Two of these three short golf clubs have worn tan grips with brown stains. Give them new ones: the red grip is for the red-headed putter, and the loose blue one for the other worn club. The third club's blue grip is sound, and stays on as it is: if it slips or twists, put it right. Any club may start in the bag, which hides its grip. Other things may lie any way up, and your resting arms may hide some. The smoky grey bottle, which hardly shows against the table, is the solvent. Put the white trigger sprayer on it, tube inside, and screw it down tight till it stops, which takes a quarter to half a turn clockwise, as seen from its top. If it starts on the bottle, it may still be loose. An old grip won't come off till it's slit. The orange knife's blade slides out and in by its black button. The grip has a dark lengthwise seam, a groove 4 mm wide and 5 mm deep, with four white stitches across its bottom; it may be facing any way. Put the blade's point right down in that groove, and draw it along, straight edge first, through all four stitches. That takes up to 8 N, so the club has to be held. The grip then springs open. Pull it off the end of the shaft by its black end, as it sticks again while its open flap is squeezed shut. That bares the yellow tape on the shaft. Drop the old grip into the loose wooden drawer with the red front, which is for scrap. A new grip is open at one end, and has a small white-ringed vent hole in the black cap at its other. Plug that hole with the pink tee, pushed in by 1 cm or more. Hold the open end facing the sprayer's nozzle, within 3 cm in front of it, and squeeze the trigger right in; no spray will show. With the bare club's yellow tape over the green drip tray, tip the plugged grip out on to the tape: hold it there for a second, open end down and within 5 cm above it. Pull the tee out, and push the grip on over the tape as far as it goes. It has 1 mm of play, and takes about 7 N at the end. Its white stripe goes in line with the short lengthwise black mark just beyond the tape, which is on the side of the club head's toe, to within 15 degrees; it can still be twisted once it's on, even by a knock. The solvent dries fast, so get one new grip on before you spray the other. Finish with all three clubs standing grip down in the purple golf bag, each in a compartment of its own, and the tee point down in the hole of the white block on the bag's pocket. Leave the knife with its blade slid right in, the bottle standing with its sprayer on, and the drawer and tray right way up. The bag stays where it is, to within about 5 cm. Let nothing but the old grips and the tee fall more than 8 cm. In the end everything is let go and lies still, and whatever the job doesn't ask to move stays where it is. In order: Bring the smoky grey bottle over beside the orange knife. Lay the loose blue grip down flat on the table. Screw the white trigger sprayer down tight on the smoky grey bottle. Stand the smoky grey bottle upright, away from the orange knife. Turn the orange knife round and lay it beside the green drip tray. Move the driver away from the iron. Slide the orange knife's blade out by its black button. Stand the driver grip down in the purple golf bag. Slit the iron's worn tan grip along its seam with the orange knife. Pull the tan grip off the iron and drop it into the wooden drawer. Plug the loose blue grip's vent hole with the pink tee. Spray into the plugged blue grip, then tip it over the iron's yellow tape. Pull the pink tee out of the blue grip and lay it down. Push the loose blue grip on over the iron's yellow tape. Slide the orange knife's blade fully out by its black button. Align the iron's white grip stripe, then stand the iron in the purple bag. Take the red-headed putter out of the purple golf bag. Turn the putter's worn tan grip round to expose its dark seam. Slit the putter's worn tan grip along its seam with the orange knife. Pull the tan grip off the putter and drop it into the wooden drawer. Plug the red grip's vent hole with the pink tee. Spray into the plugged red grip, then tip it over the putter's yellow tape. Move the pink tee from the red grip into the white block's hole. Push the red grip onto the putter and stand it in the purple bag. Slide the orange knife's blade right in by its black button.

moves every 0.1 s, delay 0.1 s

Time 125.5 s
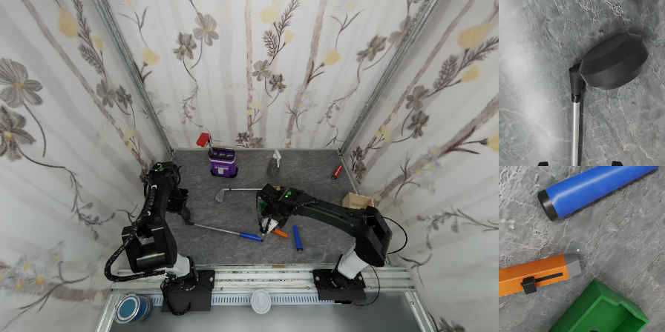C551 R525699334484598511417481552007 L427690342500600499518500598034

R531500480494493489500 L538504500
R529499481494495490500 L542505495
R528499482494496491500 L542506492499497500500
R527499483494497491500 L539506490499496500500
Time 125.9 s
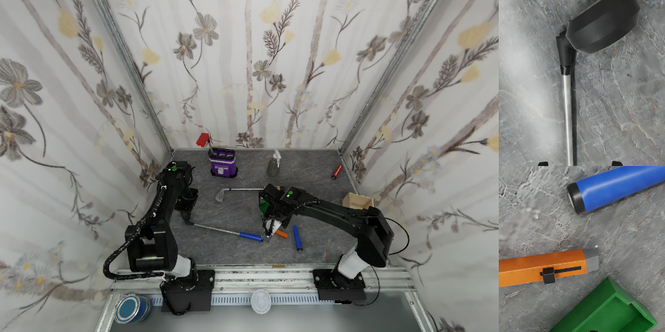C551 R528699333487599509413484547007 L441690342500600500523500597034

R526499483494497491500 L539507488499495500500
R525500483494497491500 L537507486499495500500
R525499483494498492500 L535507484499495501500
R524499484494499492500 L523505488499495501500
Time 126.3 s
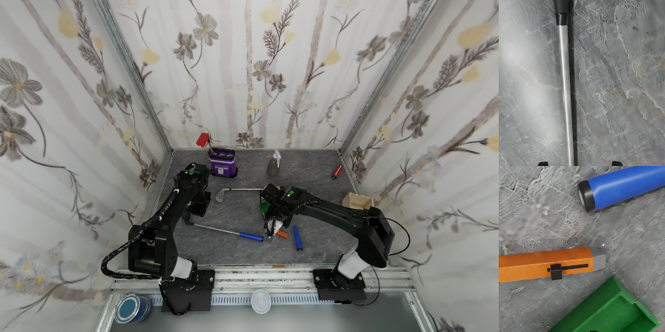C551 R529699333488599509412485545007 L454691339500600500524500597034

R523499484494499492500 L517505488500494501500
R523499483494499492500 L514505488500495501500
R522499483494500492500 L514505487499496501500
R522499484494500493500 L514505488499497500500
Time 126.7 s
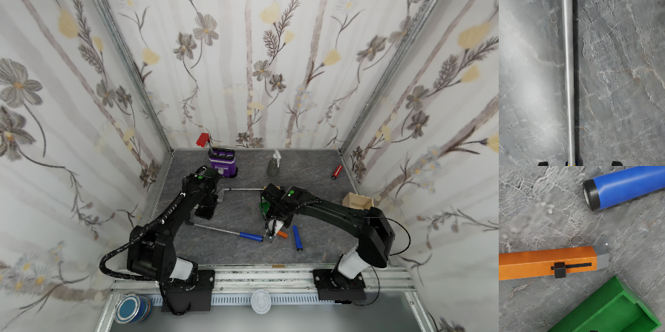C551 R529699332489599508411486544007 L460692337500600501522500598034

R522499484495500493500 L510505490499497501500
R521499484495500493500 L506505491499497501500
R521499484495500493500 L506504491
R521500484494500493500 L506504491
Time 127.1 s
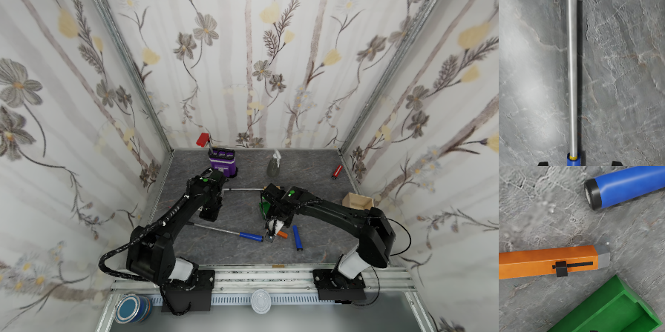C551 R530699333489599509411486544007 L463692335500600501520499598034

R521500484494500493500 L506505490
R521500484494500493500 L507505491
R521500484494500493500 L504505492
R521500484494500493500 L502504493
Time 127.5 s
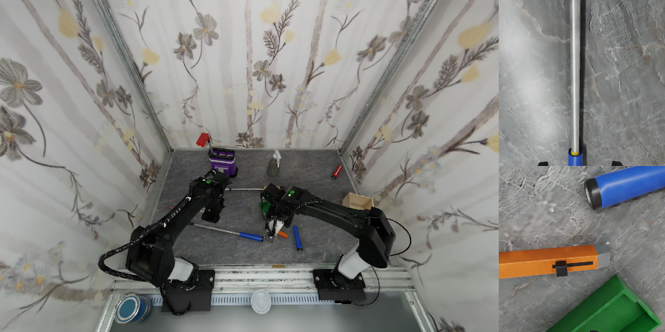C551 R530699332489599509411486544007 L466692334500600501520499598034

R519500485495500493500 L499504494
R517501486495500494500 L499504494
R517501487495501494500 L499504494
R517501487495500494500 L499504494
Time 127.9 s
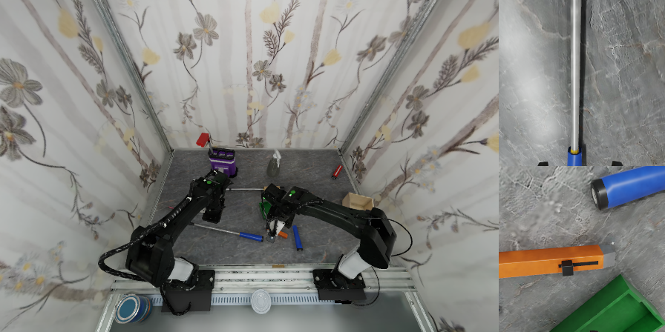C551 R531699332490599508411487544007 L466692334500600501519499598034

R516501487495500494500 L499504494
R516501487495500494500 L499504494
R516501487495501494500 L499503496
R516501487495501494500 L499501498
R516501487495501494500
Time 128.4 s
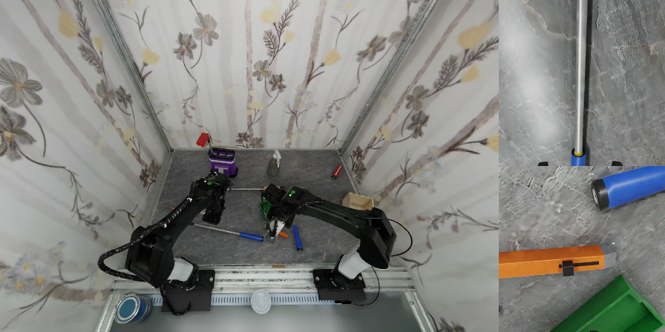C551 R531699332490599508411487544007 L466693333499600500519500598034

R516501487495500494500
R516501487495500494500
R515500488495500495500
R513500489496501495500
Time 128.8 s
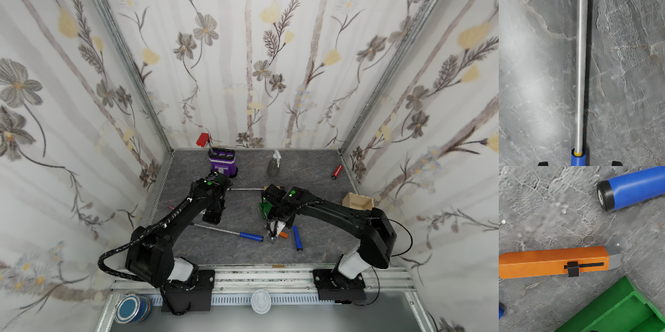C551 R532699331491599507411489544007 L466693333499600500519500598034

R513500490496500496500
R512500490496500496500
R512500490496500496500
R512500490496500496500
R512501490496500496500
R512500490496500496500
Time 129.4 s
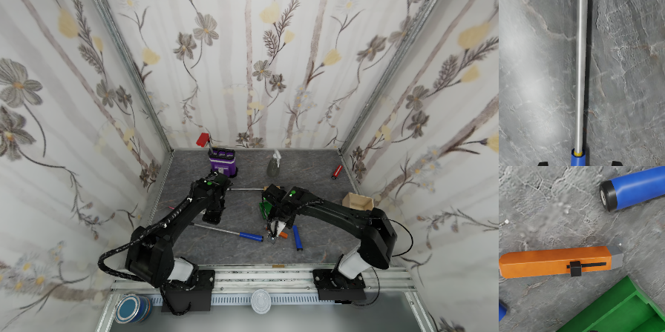C551 R532699331491599507411489544007 L466693333499600500519500598034

R510500491497500496500
R508501493497500497500
R507501493497500497500
R507501494498500497500
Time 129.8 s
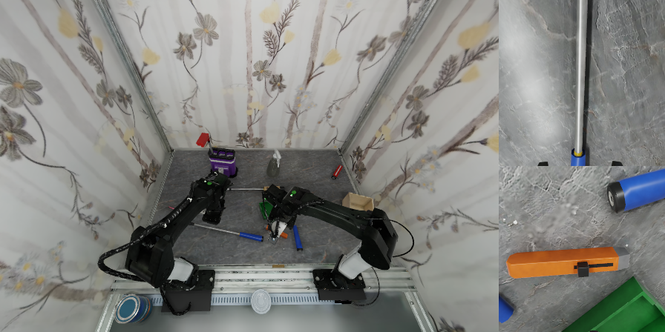C551 R533699330492600506411490544006 L466693333499600500519500598034

R507500494498500497500
R507501494498500497500
R507501494498500497500
R507501494498500497500
R507500494498500497500
R507500494498500497500
R506500494498500498500
R505500495
R505500495
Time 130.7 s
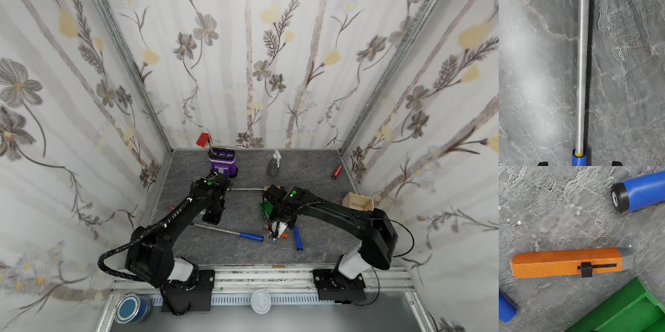C551 R534699330493600505411491544006 L466693332499600500519500598034

R505501495
R504501495
R504500496
R504500496
R503500496
R503500496
R503500496
R503500496
R503500496
R503500497
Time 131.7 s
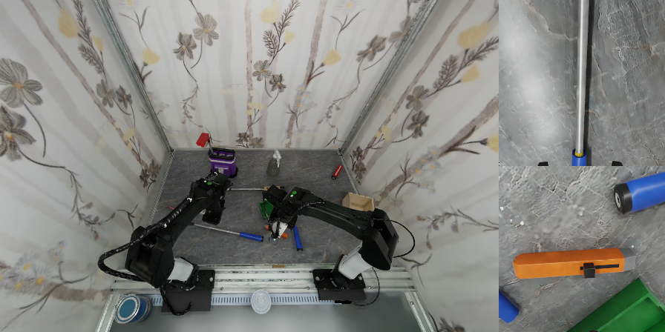C551 R534699329493600505411492544006 L466693332499600500519500598034

R503500498
R502500498
hold
hold
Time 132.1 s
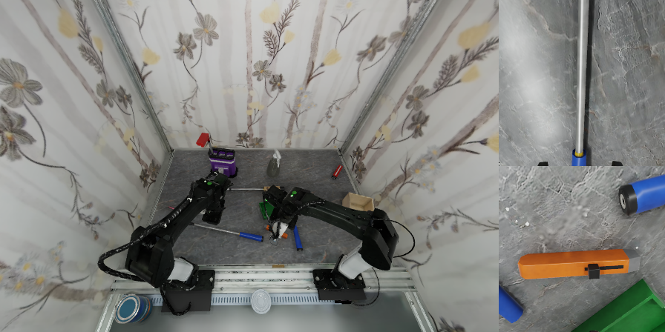C551 R535699329494600505411493544006 L466693332499600500519500598034

R501515500
R501530500499501499500
R499541502
R495537506
R492533508
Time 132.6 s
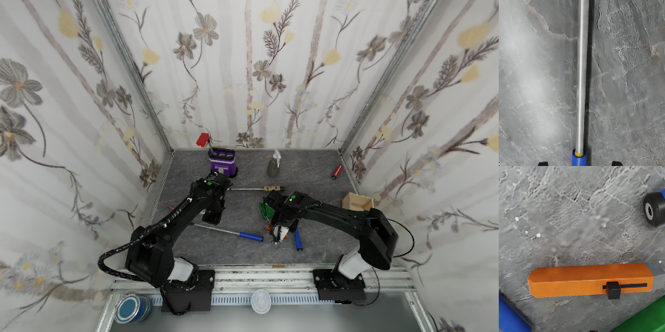C551 R537708327497600502411496545006 L466693332499600500519500598034

R492523509502501502500
R493518508502501502500
R494514507 L496515500
R496514505 L492529501
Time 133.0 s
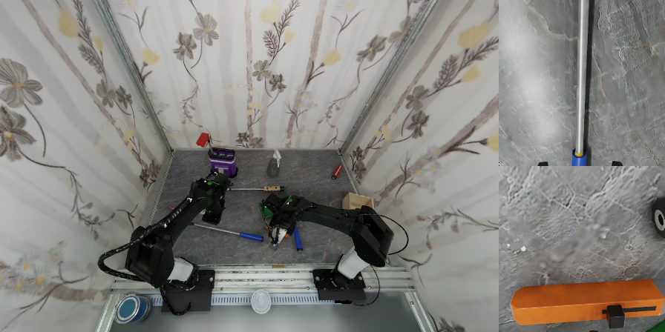C551 R536712328495600504411494545006 L466694332499600499519501598034

R497513504 L492535502
R498514503 L496536509503502499500
R499514503 L501536513505503498500
R499513503 L502531513504503498500
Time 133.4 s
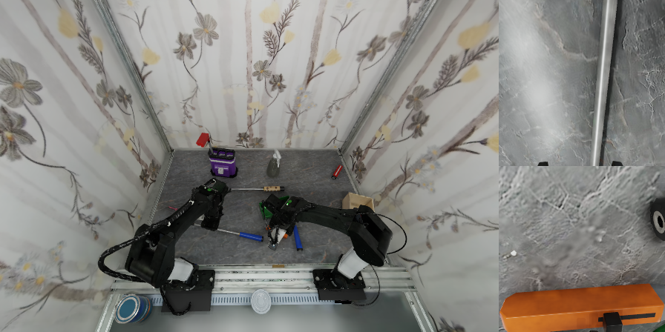C551 R535714328494600505411493545006 L463706329497600496519504598034

R499513503 L503529513504502499500
R499512503 L503526514504501499500
R499513502 L503525512503501499500
R500512502 L502522510503501499500
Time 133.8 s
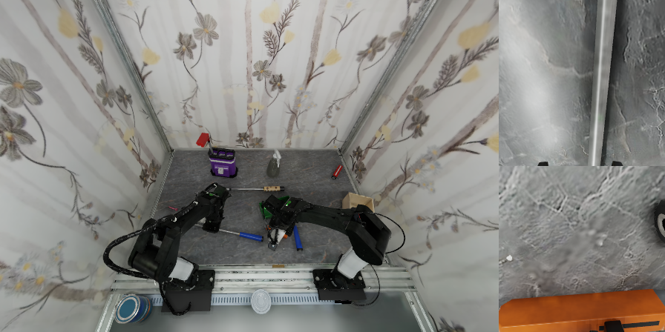C551 R535716329494600505411493545006 L463714330497600497519503598034

R499511502 L502516510503501499500
R499511502 L502514509503501499500
R499511502 L501513508
R500512502 L501514506
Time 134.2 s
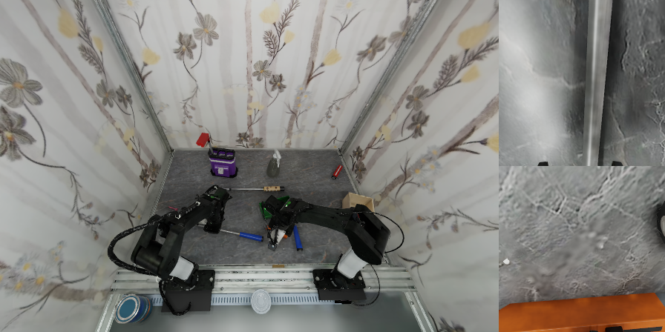C551 R535717329494600505411492545006 L463718331498600499519501598034

R500512502 L500514505
R500512502 L500513505
R500512502 L500512505
R500512502 L500509505
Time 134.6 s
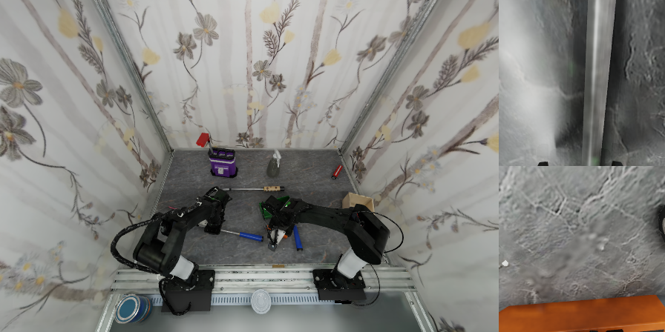C551 R535717329494600505411492545006 L463721331498600499519501598034

R500512502 L500506505
R500512502 L500505504
R501512501 L500504504
R501512501 L500504503
